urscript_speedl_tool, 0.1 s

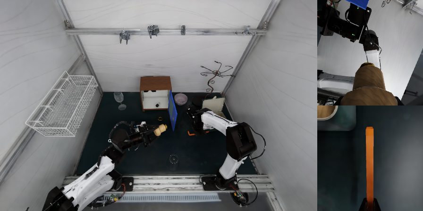R 286 822 433, 22 97 6, 19 1 -98, 6. L -1 600 327, 93 -5 37, -19 -92 33, 54. Camera 883, 1 77 64, 100 -1 0

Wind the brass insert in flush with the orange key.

speedl(in_tool([-0.081, 0.137, -0.049, 0.13, -0.30, -1.48]), a=5) # right
rq_move(255) # right
speedl(in_tool([0.000, 0.000, 0.000, 0.00, 0.00, 0.00]), a=5) # left
rq_move(221) # left
